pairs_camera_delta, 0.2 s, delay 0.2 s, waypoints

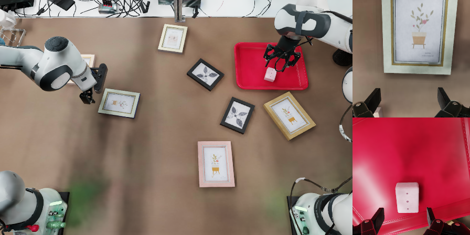R 460 -233 1052, -7 60 80, 93 33 -16, 71. L -371 -112 1038, 2 35 94, -12 93 -35, 89. Camera 973, -3 -36 -93

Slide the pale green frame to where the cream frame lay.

R: position x=+1 y=+0 z=-1 rotation rx=+0.2 ry=+0.0 rz=+0.0 grip=+1 | L: position x=-9 y=+15 z=+16 rotation rx=-1.1 ry=+1.2 rz=+2.9
